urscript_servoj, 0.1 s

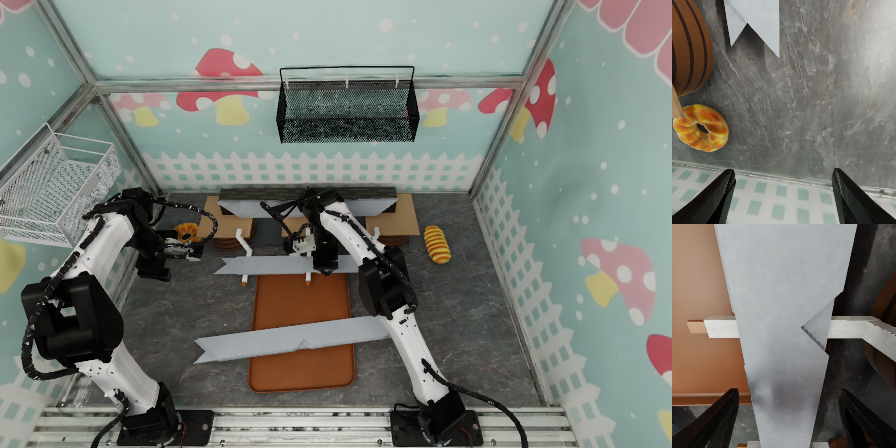R joints 31 146 141 -84 0 -61, 421 -49 57, 0 -1 -100, 100 3 0, 78. L joints 10 103 88 -66 2 101, 363 367 130, 15 0 -99, -99 -1 -15, 78. Camera -119 -75 894, 63 0 -78, 0 -100 0
servoj([0.5353, 2.5525, 2.4631, -1.4646, -0.0001, -1.0597]) # right
rq_move(39) # right
servoj([0.1760, 1.7903, 1.5368, -1.1539, 0.0328, 1.7618]) # left
rq_move(40) # left

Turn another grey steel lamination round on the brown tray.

servoj([0.5347, 2.5632, 2.4618, -1.4656, 0.0060, -1.0586]) # right
rq_move(40) # right
